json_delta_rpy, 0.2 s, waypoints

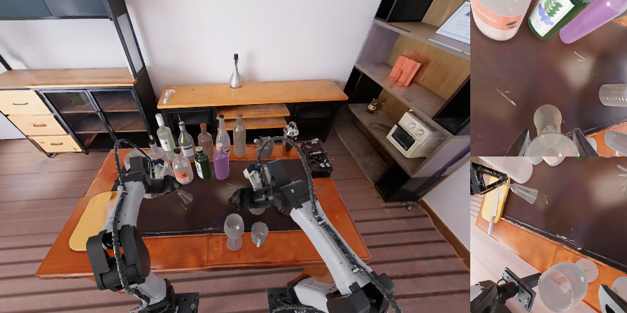R 261 -41 274, 32 64 -70, 33 -77 -55, 93. L 392 232 193, 49 -43 -76, -4 -88 48, 41. Camera -102 -6 872, 70 -3 -72, -4 -100 0

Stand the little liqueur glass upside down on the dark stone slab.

{"right": {"position": {"x": -20.6, "y": -1.5, "z": -15.8}, "rotation": {"roll": -10.5, "pitch": -0.7, "yaw": 2.7}}, "left": {"position": {"x": -3.5, "y": 28.7, "z": -27.3}, "rotation": {"roll": 9.1, "pitch": 1.1, "yaw": 0.5}, "grip": 0.00}}
